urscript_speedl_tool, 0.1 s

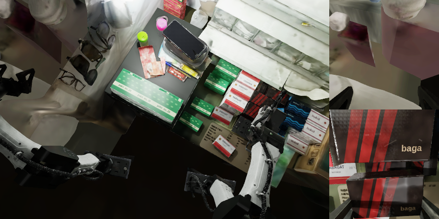R 336 861 83, 14 97 21, 85 0 -53, 84. L -482 653 262, 15 55 82, 99 -2 -17, 94. Camera 951, 0 98 19, 100 0 0

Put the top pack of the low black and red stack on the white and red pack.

speedl(in_tool([-0.029, -0.008, 0.001, -0.01, -0.01, 0.04]), a=5) # right
rq_move(29) # right
speedl(in_tool([0.000, 0.000, 0.000, 0.00, 0.00, 0.00]), a=5) # left
rq_move(0) # left
